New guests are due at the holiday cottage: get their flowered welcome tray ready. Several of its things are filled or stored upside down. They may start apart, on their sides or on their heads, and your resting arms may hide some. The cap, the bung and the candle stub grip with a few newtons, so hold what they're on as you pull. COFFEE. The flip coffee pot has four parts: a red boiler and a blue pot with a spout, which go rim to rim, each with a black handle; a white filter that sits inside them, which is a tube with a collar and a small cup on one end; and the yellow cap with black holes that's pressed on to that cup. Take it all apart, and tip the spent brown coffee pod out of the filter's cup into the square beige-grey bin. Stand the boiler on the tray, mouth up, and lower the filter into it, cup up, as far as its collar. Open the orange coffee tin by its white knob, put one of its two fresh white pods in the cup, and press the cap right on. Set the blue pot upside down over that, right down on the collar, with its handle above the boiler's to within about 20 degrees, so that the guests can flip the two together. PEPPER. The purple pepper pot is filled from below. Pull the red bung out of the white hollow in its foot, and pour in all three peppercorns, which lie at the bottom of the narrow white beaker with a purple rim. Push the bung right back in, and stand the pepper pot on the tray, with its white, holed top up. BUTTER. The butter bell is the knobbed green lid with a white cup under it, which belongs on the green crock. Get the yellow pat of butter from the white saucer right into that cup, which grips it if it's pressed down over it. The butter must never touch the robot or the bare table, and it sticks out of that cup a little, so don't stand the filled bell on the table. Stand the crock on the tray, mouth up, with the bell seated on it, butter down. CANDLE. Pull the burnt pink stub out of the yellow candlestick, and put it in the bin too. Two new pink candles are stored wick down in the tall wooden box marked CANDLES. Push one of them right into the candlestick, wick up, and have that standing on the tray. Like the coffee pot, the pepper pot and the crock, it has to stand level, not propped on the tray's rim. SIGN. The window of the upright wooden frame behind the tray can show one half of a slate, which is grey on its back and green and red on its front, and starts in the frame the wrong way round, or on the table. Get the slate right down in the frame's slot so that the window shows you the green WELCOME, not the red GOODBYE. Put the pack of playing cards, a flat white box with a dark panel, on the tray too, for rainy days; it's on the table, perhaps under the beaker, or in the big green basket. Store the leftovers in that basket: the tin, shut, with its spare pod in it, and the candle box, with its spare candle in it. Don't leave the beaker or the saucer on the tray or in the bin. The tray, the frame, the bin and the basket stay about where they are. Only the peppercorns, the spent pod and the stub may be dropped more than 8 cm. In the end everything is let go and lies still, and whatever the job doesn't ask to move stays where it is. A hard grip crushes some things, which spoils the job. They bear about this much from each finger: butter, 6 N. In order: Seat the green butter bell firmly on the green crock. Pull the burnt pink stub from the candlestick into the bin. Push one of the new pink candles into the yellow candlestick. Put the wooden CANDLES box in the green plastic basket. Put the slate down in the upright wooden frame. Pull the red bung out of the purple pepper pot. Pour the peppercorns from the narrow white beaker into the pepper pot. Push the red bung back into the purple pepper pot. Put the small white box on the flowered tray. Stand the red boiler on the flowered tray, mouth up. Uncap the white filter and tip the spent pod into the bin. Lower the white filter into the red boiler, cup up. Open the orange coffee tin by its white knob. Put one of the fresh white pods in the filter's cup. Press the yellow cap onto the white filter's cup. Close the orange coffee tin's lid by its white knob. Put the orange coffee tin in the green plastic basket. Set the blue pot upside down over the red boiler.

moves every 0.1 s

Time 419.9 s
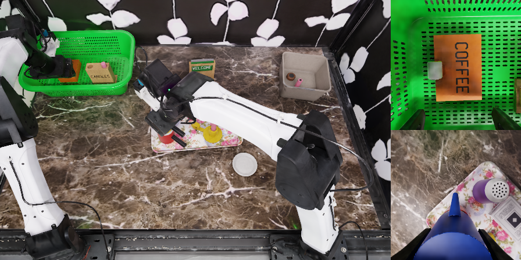C564 R477658337467591527564500577057 L385672389500593537600499504079

R499494500
R498493501
R498493502
R498493502
R498494501
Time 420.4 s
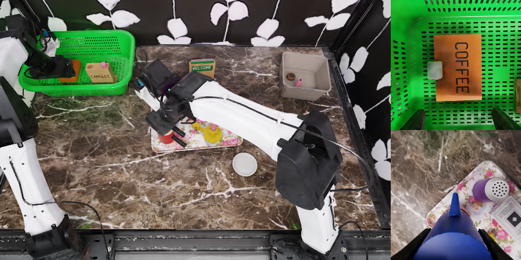C564 R477658337467591527564500577057 L385672389500593537600499504079

R498495501
R499495501
R499497501
R499498501
